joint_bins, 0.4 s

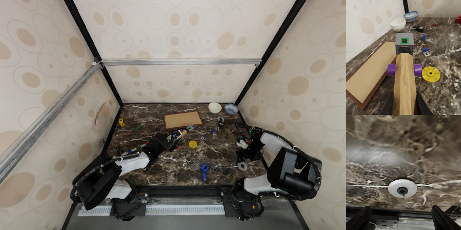R joints -24 87 52 -66 6 -31, 171 -398 63, -21 0 -98, 11 -99 -2, 82. L joints -40 84 28 33 7 18, 297 31 138, 63 -68 -37, -77 -59 -24, 28. Camera -55 64 799, 63 -1 -77, -1 -100 0

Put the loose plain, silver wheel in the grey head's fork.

129 129 129 128 129 129 221 128 128 128 128 128 128 0
